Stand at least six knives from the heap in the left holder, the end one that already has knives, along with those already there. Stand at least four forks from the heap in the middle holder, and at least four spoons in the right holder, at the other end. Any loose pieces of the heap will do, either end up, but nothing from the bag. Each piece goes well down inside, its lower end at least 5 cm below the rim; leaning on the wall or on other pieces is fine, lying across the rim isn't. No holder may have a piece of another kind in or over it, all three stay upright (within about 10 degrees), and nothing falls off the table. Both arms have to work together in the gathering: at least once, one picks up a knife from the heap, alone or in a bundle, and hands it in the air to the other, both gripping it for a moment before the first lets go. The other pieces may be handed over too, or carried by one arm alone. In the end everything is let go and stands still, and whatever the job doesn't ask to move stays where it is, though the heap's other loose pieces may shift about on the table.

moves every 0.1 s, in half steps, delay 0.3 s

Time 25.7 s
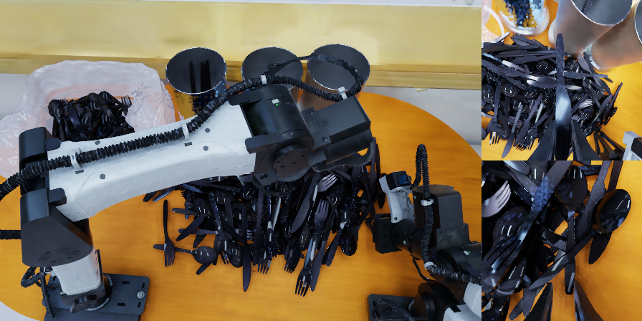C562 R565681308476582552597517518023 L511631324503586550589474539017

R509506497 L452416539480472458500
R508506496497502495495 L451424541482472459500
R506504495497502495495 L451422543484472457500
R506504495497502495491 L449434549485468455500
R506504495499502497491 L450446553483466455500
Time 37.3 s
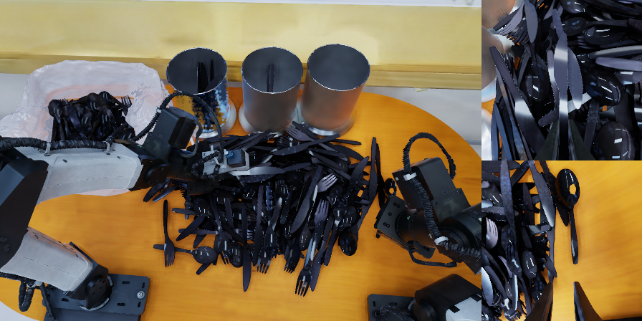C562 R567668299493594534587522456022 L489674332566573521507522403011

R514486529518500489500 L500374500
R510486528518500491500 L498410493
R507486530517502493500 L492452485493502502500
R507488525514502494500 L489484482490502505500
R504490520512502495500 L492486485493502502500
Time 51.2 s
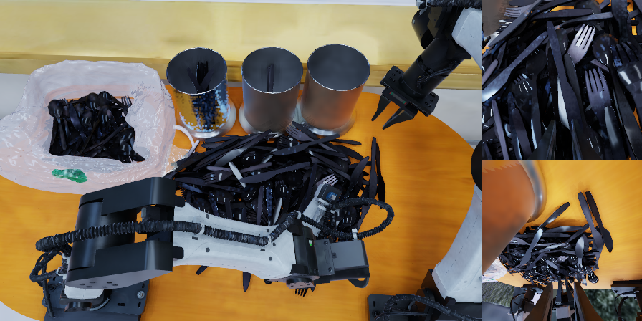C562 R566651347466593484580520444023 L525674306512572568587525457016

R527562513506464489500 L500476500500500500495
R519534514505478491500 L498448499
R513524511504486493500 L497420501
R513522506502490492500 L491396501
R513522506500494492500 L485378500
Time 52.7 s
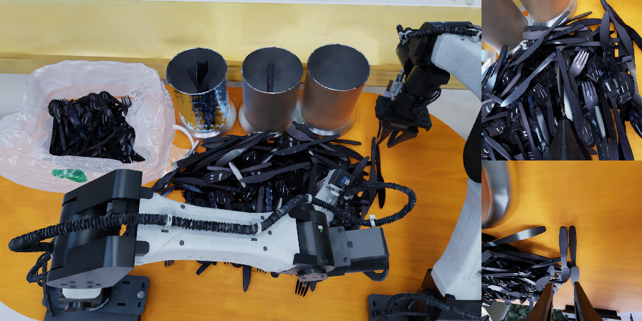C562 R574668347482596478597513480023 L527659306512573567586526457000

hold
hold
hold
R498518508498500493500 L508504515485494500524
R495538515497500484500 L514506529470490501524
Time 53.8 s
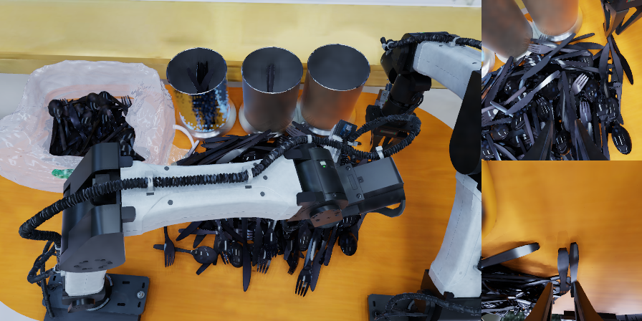C562 R573677347489596473598506482023 L531649318512583554592510463025

R502508513504502495500 L501572496411494502500
R501502511 L497570489418496501500
R501498511 L493562468436500503500
R500498508 L497552457455504505500
R500496508503502497495 L496546453467506506500
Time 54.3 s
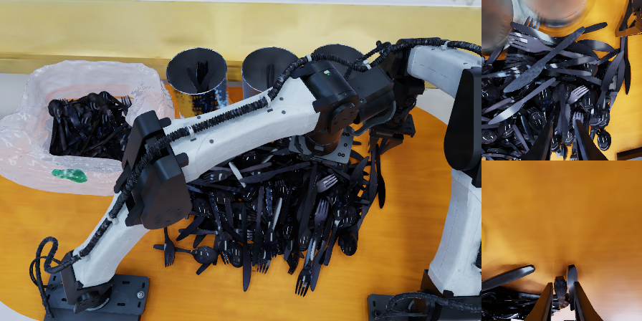C562 R573681350491596475598504481023 L534654332512598515596493471025

R500496508503502497495 L503542457475506505500
R500496508503502497491 L507542464480504504500
R500496508503502499491 L508540469482504505500
R500496508503502499493 L506540473484504505500
R500496506 L503532478488502505500
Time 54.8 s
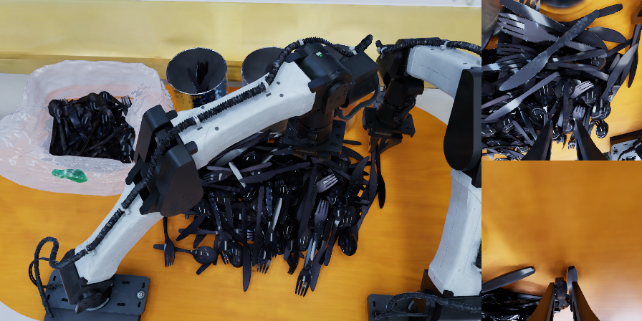C562 R573682350492597475598503481017 L532656332512599500596489474025

R500496506 L504512489494500500500
R500496506 L501496496
R499498504502500501495 L500496500
R499498502500500500506 L497496501
L499496504
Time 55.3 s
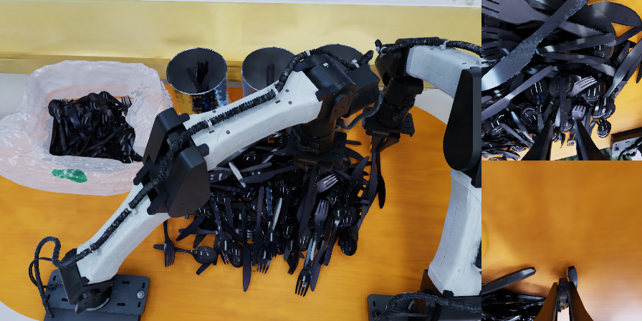C562 R573681350493597476598502480011 L533662328509599492596489473025

L499494504
R501490498 L503490505
R501482498 L503490505
R499452496 L505488506
R501426490 L505488506
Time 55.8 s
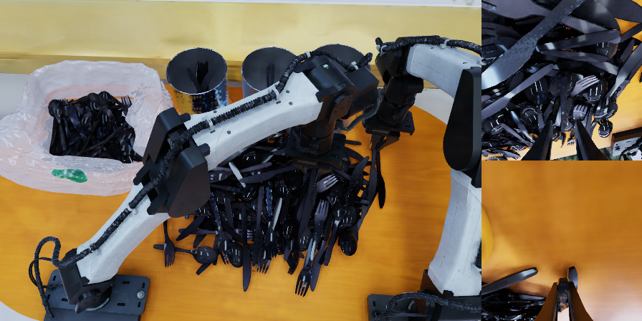C562 R573681351493597477598503480011 L532663327508599490596489473025

R500402481494498500500 L505488506
R501388475492498500500 L505488506
R501410469491500501500 L505490506
R501434465492500500500 L503490505
R501456463492500500500 L503490505
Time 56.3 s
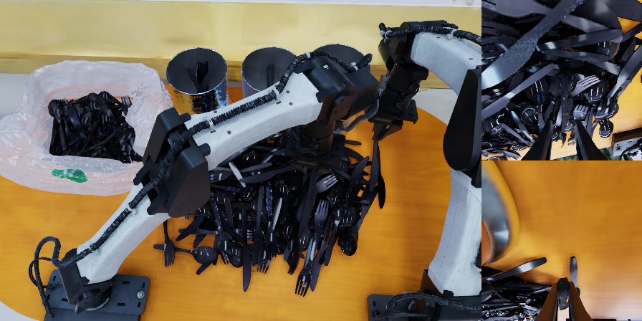C562 R573673355493598480598503480011 L532663327508599490596490473025

R501466469494500500500 L501492504
R501466475 L499496502
R501468477
R500470481
R500480485
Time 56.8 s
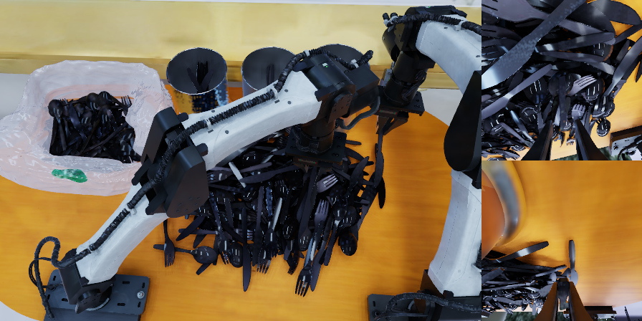C562 R573667354493597477598503480011 L533661327510599491596488473025

R501494490
R500504494
R501508498
R501508498
R501508498
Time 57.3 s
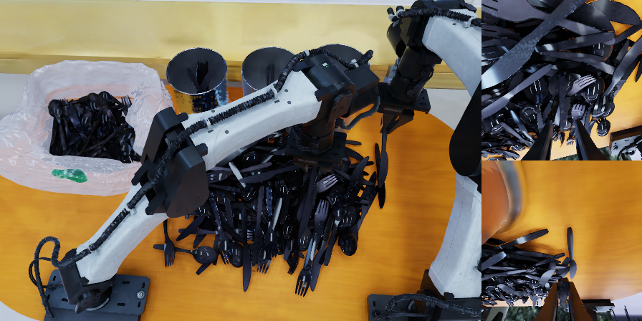C562 R573662351493597477598503480011 L533661327510599491596488473025

R501508498
R500506500
R499506502
R499504502
R499504502
R499504502
R499504502
R499504502
R499504502
R499504502
R499504502
R499504502
L505520506
L508538509
L511554512
L515562513
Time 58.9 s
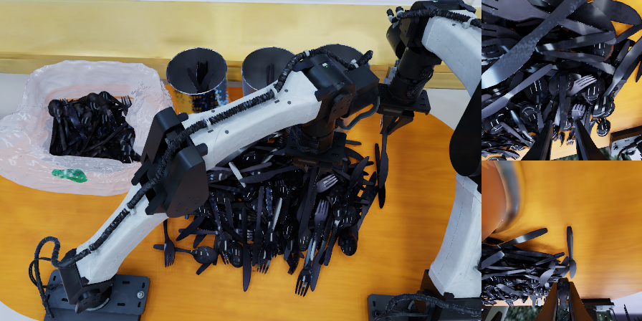C562 R573663351493597476598503480011 L533662327510599491596488473025

L517560514
L515562513
L509560511
L504562508496502507500
L498560506495502509500
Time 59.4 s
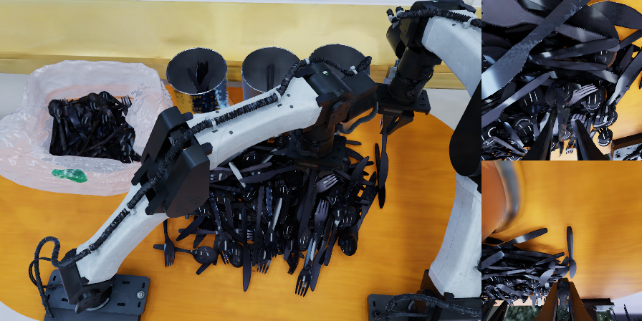C562 R573663351493597476598503480011 L534666328512599493595487473025

L495560503495500509500
L495558503495500509500
L495556503495500509500
L497550503495502509495
L497548503495502509495
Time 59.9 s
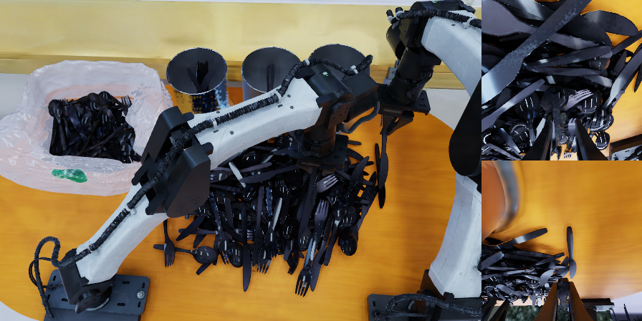C562 R573663351493597476598502480011 L536667329514599494595485473025

L497546503495500509491
L497532503496500505491
L501510504500502500492
L501506503500502500494
L502506501500502500495
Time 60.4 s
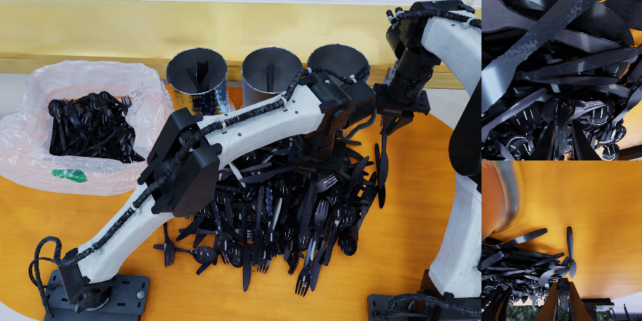C562 R573663351493597476598502480011 L535672329510599491596488474016

L502506501500502500495
L501498498499502502495
L501486498
L499456497
L492426493
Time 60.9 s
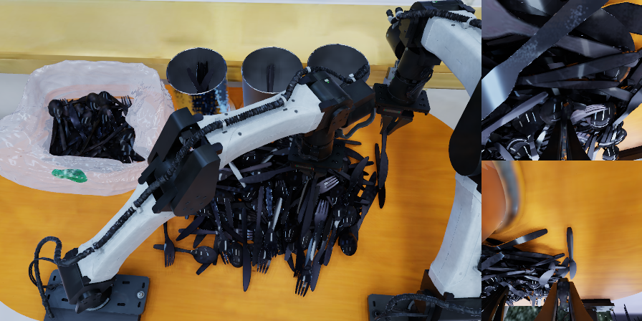C562 R573663351493597476598503480011 L535673330510599492596488474005

L481400488500502500506
L469392480501502498500
L460426475
L465432478
L472432483
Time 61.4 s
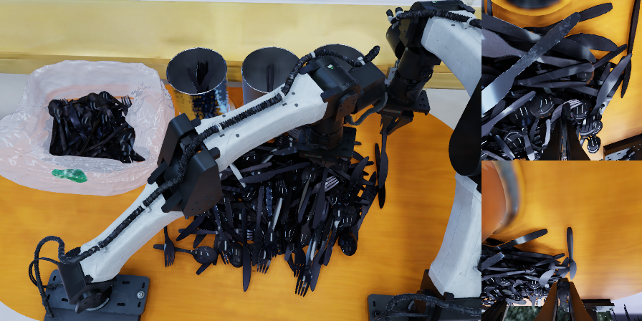C562 R573663351493597476598503480011 L540664332516599495595483473005

L476434484
L477436486
L477440486
L481444488
L488454492
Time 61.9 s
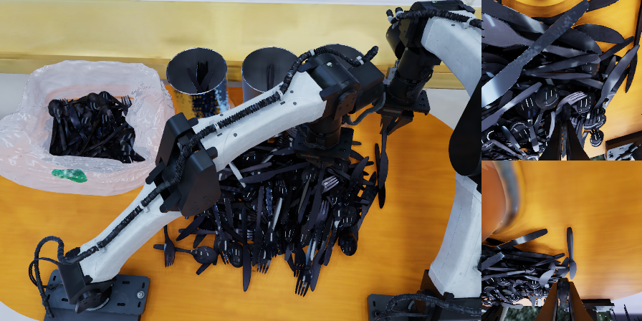C562 R573663351493597476598503480011 L537663331514599494595485473005

L495472496
L498494499
L502504501
L504504501
L504504501
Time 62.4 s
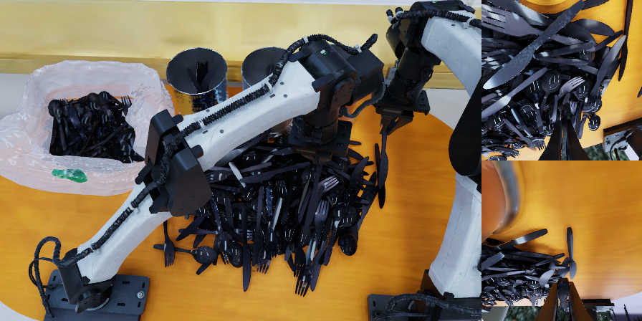C562 R573663351493597476598503480011 L535655329515599494595484472005

L504504501
L503504503
L504504501
L504504501
L503504503
L504504501
L504504501
L504504501
L504504501
L503504503
L503504503
L504504501
R485482481497516501500 L481480519508494500500
R470464461495532503500 L461458538518490502500
R446448445493550502500 L431426558529482501500
R423428438497562503500 L417388579541478496500
R407418442501570503500 L410364587551476491500
R400422445499574502500 L407364588556474488500
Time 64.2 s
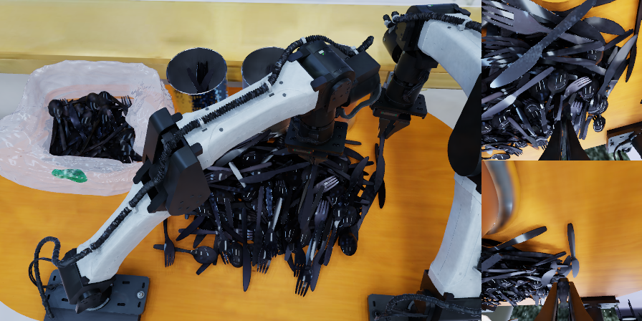C562 R571664348492596473596501473011 L531656331511599495596488474005

R400436452497574501500 L404380585555474492500
R400448458496574501500 L405390588555474492500
R401452463496574501500 L410394593557472493500
R398452470497574503500 L407392595557472493500
R401452473501574504500 L409386595557474493500
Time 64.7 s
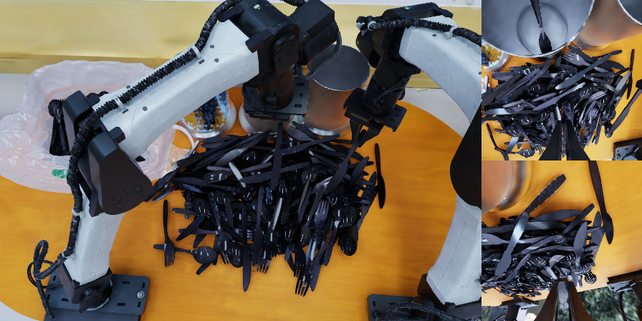C562 R553655339485596476581498442011 L513634344513597522598490485005

R403452474500574506500 L409380597559474493500
R405452474502572507500 L409382595556472495500
R405452476501572509500 L408384593556472496500
R414454479501566509500 L412396586552472500500
R424456482503562511500 L415400582551472499500
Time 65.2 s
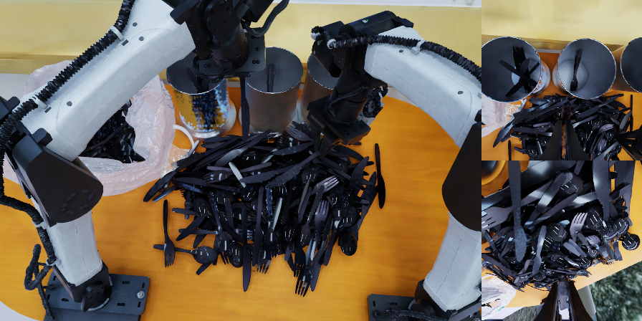C562 R534652331479596479554493416011 L494617360510586551599489499005

R452462493503546511500 L419412577546470500500
R475464499505532510500 L420424575544470501500
R490466505505520510500 L427454571539468504500
R495468503505512510500 L432476569534468504500
R499468502505508510500 L452506554526470504500
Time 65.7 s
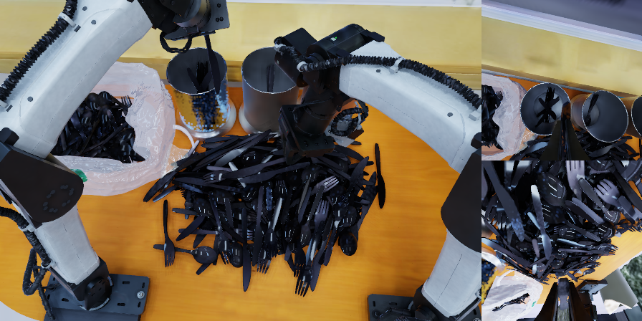C562 R519649327474595485526492404011 L478605376499572570598488514005

R499468502507504511500 L467524544522474503500
R498472499506502508500 L483540533516478501500
R499482502505502506500 L492552525513480500500
R501494503 L500554519509480499500
L505560516507480498500
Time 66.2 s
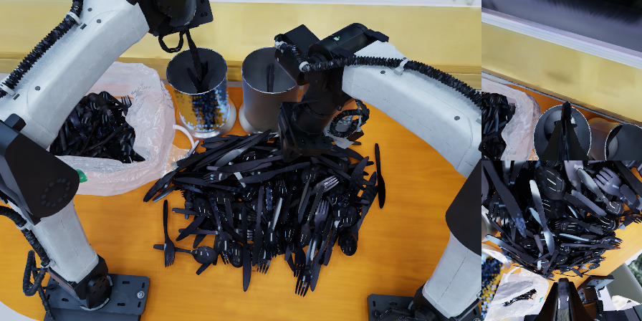C562 R518647327471595488520494402011 L468611384484566574596493527005

R501504503 L508570513504482499500
L513588511502484501500
L519596506499486502500
L522592505499488502500
L519582506502488501500
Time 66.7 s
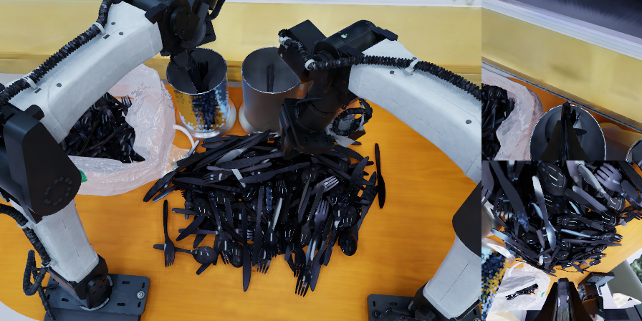C562 R518645327469594490520496402011 L467624385477567571594496534004

L515576505504488499500
L512550508506490500500
L510528509509492499500
L508510513511492499500
L505506510511492499500
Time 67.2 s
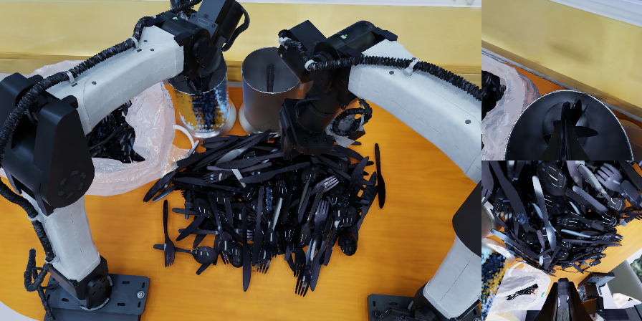C562 R518645327469594490520496402011 L469641383473571565593501538004

L503506509508492500500
L504506508508494500500
L504508508506494502500
L503508505
L501506504
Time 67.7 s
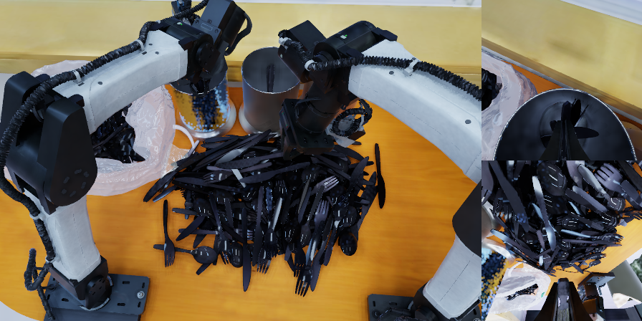C562 R518645327469594490520496402011 L470642384473570566592499539004

hold
L499496502
hold
hold
hold
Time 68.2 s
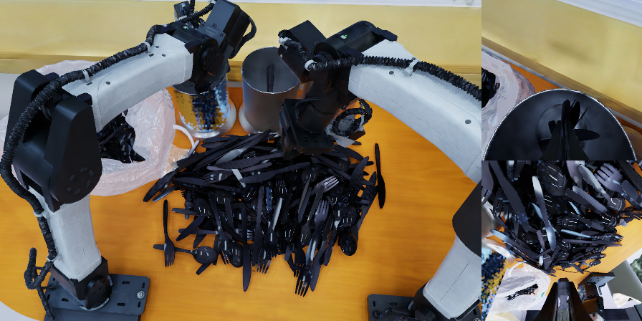C562 R518645327469594490520496402011 L470644385471569566591499541004

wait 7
L500496500500502500514
L498498499500502500512
L498500499500502500507
L499498497
L505480483498516499500
L513462466496530501500
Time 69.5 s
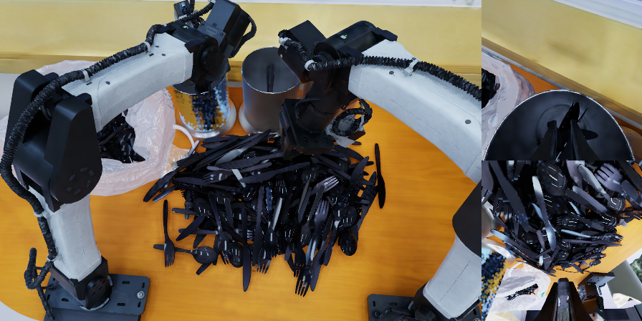C562 R518645327469594490520496402011 L470643385471568567591499541016

L517444447496544501500
L525422434497554497500
L534414425500566494500
L542422419498574493500
L545444411497580497521
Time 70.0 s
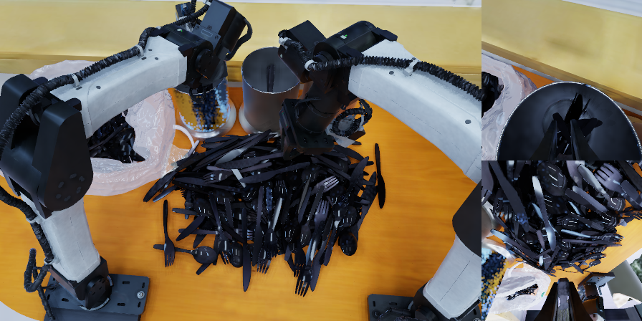C562 R518645327469594490520496402011 L470641381475570567595504531016

L548456406497586497521
L551474403497588497511
L554480402497590495500
L556490402498592493500
L557496398499594491500
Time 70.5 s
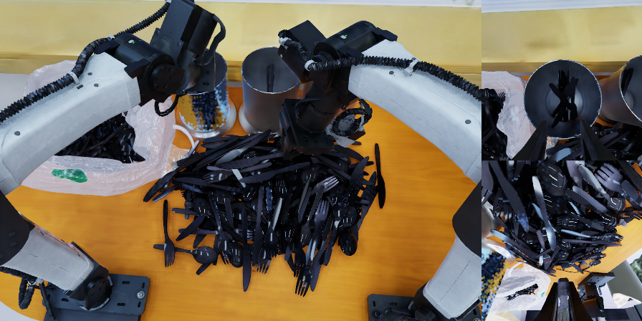C562 R518645327469594490520496402011 L473630366503572569600504492036

L556500396502594488500
L552502395502594486500
L551500392505594485500
L549500392507592483500
L545502389508592482500
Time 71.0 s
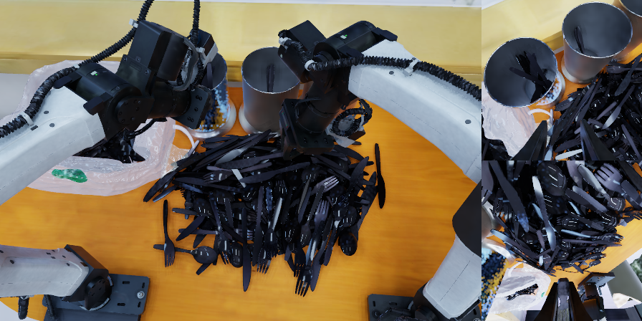C562 R518645327469594490520496402011 L479632348534575556583503445036

L544502386508592480500
L540500393507586477500
L534498399507578477500
L526492424504558480500
L519486447503538482500
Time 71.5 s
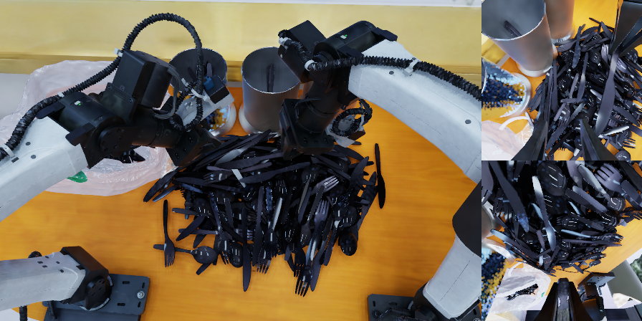C562 R518645327469594490520496402011 L484636331559574532547501412036

L512484462500524485500
L508486467500518487500
L505486470498514487500
L505488470497512489500
L505488477497510489500
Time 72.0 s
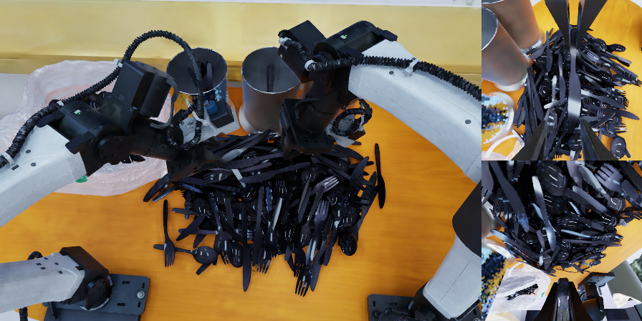C562 R518645327469594490520496402011 L487637324568571519525502403036

L505492483496508492500
L503498490497504495500
L501500496
hold
hold
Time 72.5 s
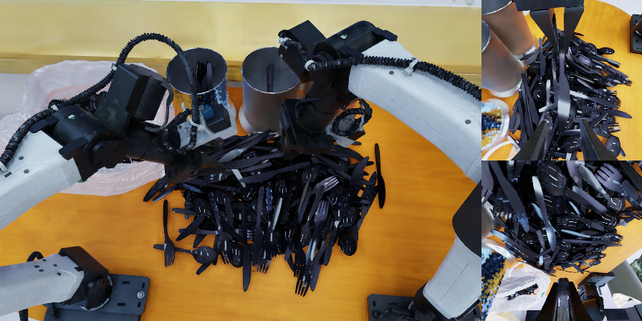C562 R518645327469594490520496402011 L488636320572568515519501402036

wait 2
L511512506
L521526507
L529538509
L536542513
L534540519
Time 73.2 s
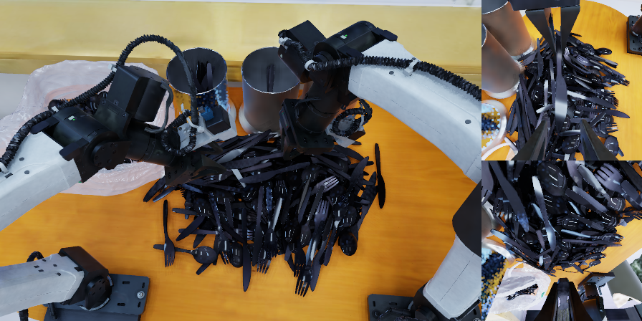C562 R518645327469594490520496402011 L488636320573567514519500402036

L529536522
L521528519501494503500
L518522516501494504500
L510520514501494504500
L507518513499494504500
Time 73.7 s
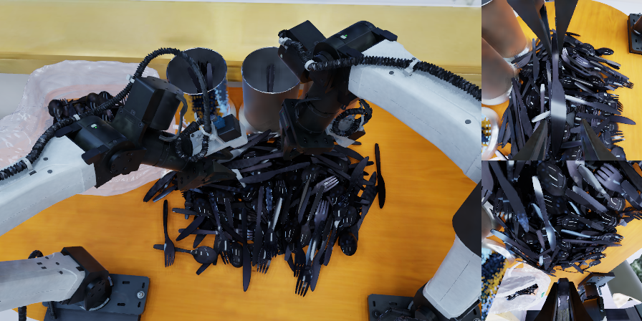C562 R518645327469594490520496402011 L492642320574566512517500401036

L505518512498494506500
L503516509498494506500
L503516509498494506495
L504514508499496504495
L503508505499498504491
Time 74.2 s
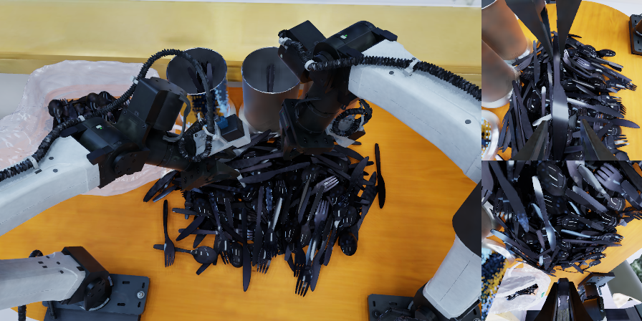C562 R518645327469594490520496402011 L493642321574566513517501401036

L501504503499498502491
L502500501500500500491
L502498501500500500491
L500498500500500500494
hold
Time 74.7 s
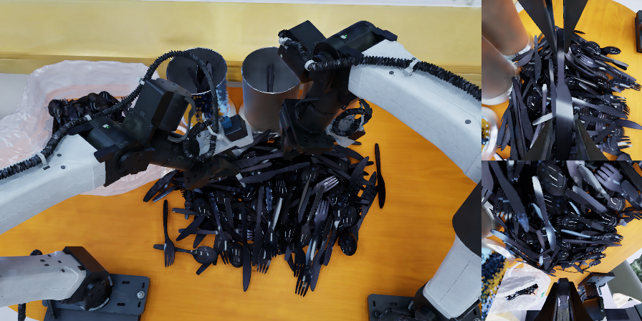C562 R518645327469594490520496402011 L494645322572568514519500402024

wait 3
L500498500500500500495
L500498500500500500495
L500496500500500500495
L500498500500500500506
hold
